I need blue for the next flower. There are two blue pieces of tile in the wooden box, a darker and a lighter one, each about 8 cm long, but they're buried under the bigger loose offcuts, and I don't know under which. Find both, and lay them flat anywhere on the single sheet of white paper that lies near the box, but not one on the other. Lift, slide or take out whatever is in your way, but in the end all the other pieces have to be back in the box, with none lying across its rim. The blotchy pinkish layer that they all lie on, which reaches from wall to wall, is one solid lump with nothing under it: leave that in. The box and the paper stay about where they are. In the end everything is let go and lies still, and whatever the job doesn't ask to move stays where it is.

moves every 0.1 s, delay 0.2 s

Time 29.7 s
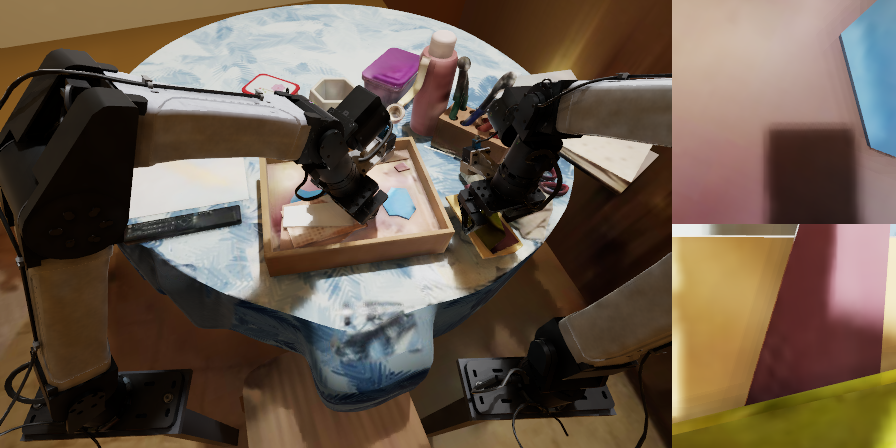C554 R572627337499600500595501530080 L513626349529590531570503428085

L500500497501504502500
L500500498502506503500
L500500498502507503500
L500489498502507503500
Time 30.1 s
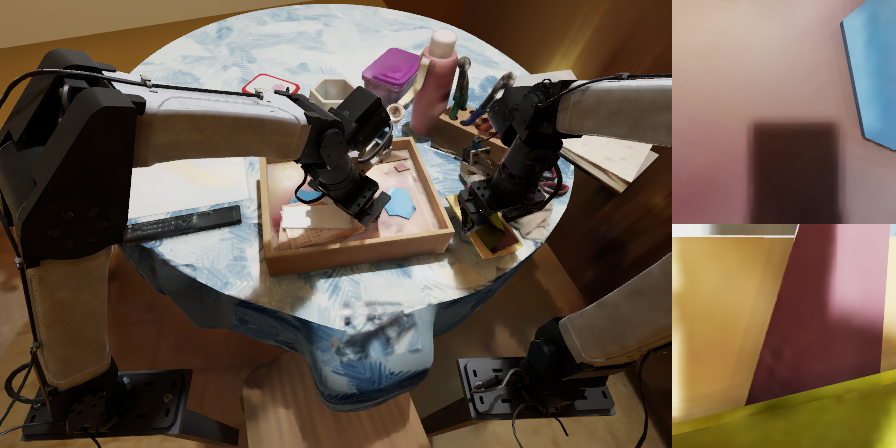C554 R572627337499600500595501530080 L513626347528591529573499432094

L500478498502507503500
L507469497503505503500
L515463498505503502500
L527469499507500500500
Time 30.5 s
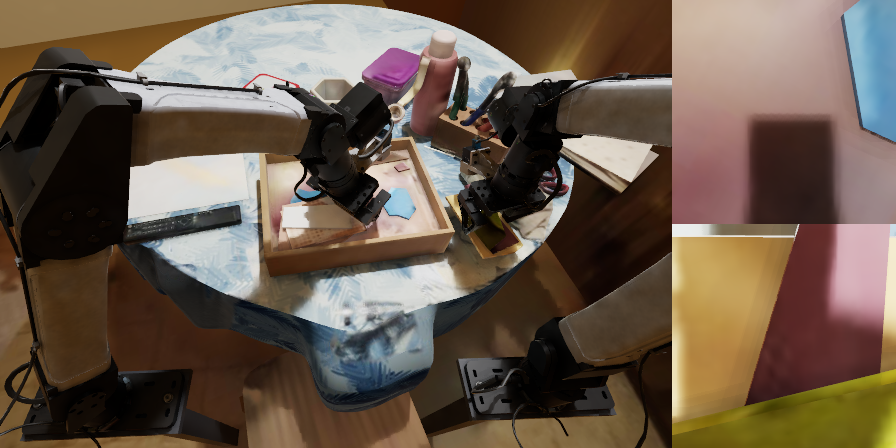C554 R572627337499600500595501530080 L512624346526593526574498433094

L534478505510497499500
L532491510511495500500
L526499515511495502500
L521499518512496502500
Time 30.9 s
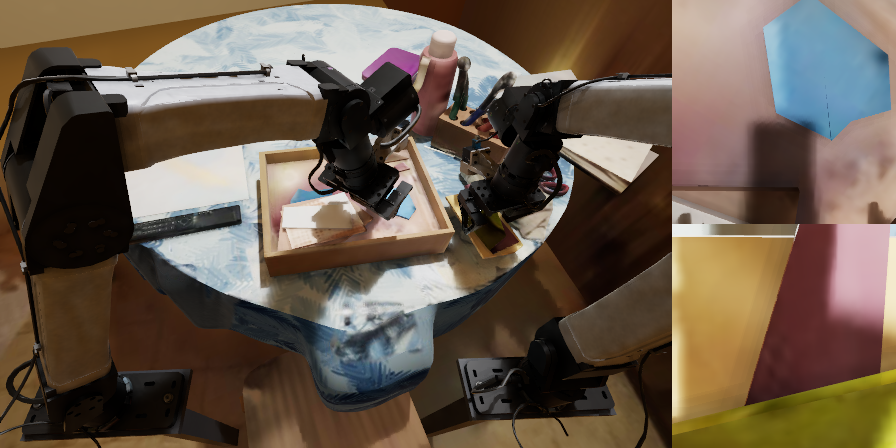C554 R572627337499600500595501530080 L520615340526594523578494437095

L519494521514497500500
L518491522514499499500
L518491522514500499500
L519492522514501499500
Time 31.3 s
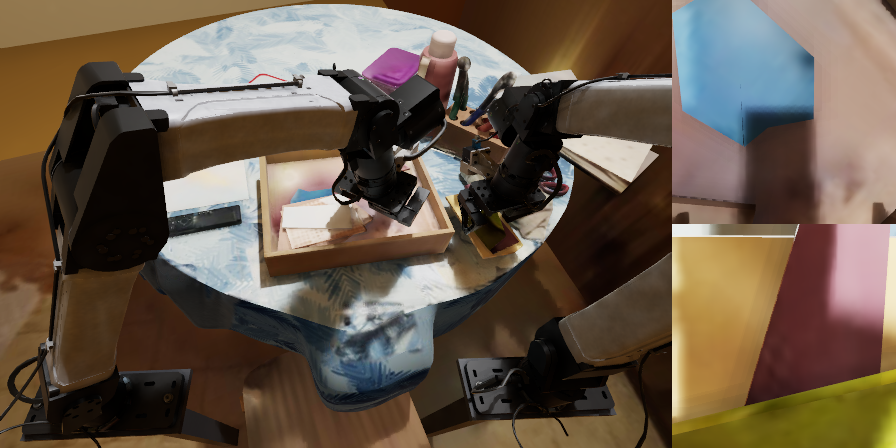C554 R572627337499600500595501530080 L524617338522595524583494445095

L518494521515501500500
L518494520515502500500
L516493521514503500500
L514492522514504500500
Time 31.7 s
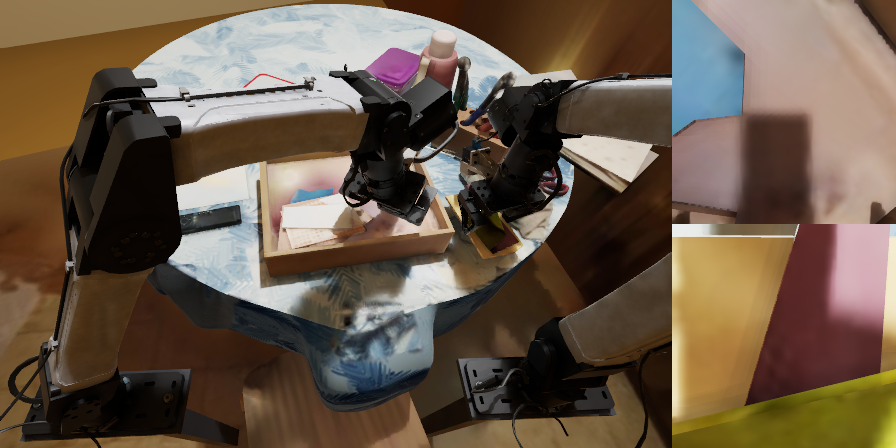C554 R572627337499600500595501530080 L527617338521594525586494449094

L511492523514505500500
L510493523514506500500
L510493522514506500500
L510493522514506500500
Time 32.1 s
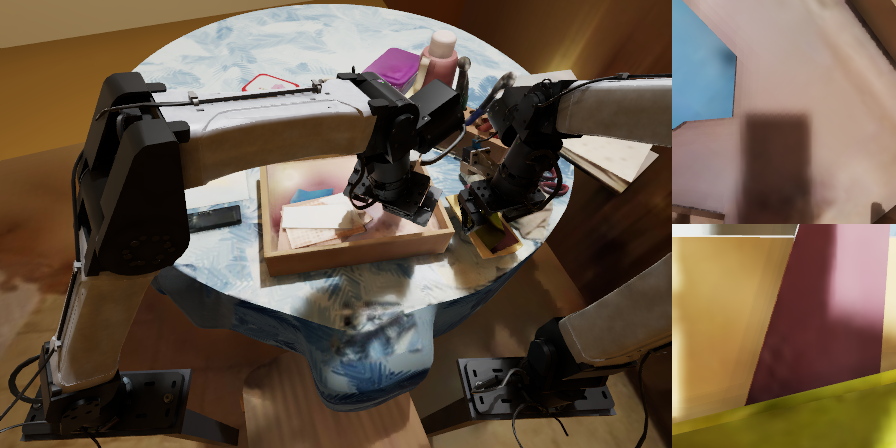C554 R572627337499600500595501530080 L528617338520594526587495451094

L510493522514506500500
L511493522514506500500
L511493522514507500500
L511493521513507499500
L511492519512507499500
